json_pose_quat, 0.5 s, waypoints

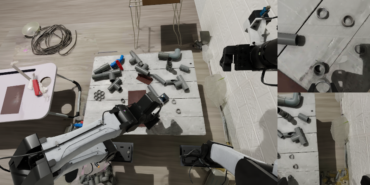R 273 -254 306, 45 1 -89, 0 -100 -1, 95. L 169 7 62, 31 -37 -88, -77 -63 0, 20. Camera 0 0 700, 39 12 -91, 5 -99 -11
{"right": {"position": [0.273, -0.254, 0.306], "rotation": [0.005, -0.972, 0.004, -0.233], "gripper": 0.095}, "left": {"position": [0.169, 0.007, 0.062], "rotation": [0.107, 0.875, -0.415, 0.226], "gripper": 0.020}}

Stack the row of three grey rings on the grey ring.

{"left": {"position": [0.178, 0.006, 0.058], "rotation": [0.103, 0.880, -0.403, 0.229], "gripper": 0.017}}
